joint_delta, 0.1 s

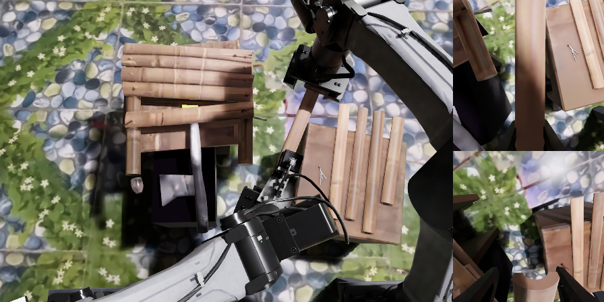R joints 21 128 114 -73 5 44, 419 -135 352, 6 -6 -100, -41 -91 3, 64. L joints -68 95 60 -32 -20 -40, 197 -37 345, 46 -20 -87, -41 -91 -1, 25. Camera 120 51 943, 28 -2 -96, -2 -100 1

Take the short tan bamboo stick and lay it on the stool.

R499489496509501495499 L500500500501500500475
